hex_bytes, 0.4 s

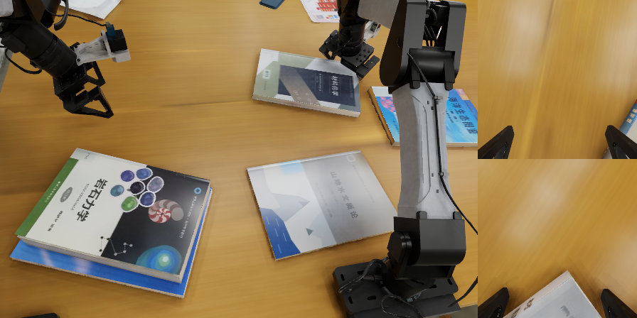R 346 551 747, 31 90 31, 70 1 -72, 95. L -225 480 497, 45 88 17, 37 -1 -93, 95. Camera 567, 8 80 60, 100 -9 0

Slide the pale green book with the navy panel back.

66379C73E7DD708883000800800800800800800001
